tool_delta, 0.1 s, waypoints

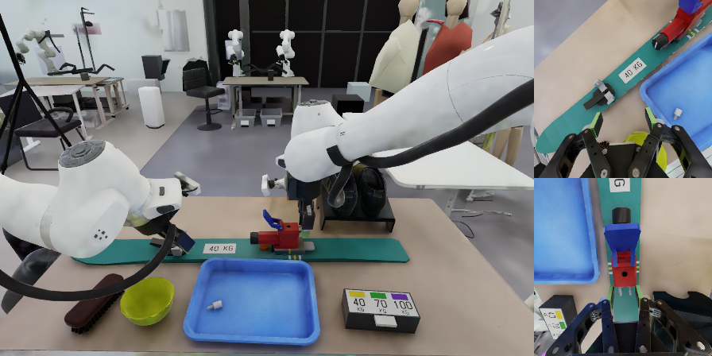R 102 501 651, 0 100 0, -1 0 100, 42. L -220 479 565, 18 88 44, 84 10 -54, 82. Camera 590, 0 47 88, 100 0 0

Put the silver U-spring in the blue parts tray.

R500500502500500499458
